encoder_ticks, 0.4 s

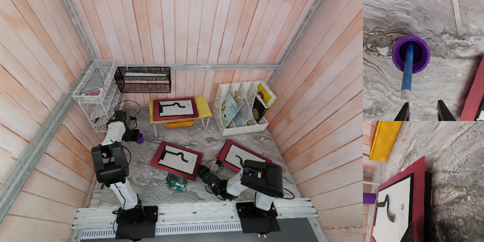R joints 65 106 20 50 39 86, 233 -40 21, 83 32 -47, -21 -59 -78, 25. L joints 13 106 82 -53 13 16, 391 353 105, 26 -17 -95, -9 -98 15, 32. Camera -104 103 896, 62 -4 -78, -4 -100 2
2791,3254,2277,2614,2490,3025,25,2194,3252,2976,1445,2196,2225,32

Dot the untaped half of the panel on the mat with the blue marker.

2791,3254,2277,2614,2489,3025,26,2209,3247,2992,1464,2186,2215,32
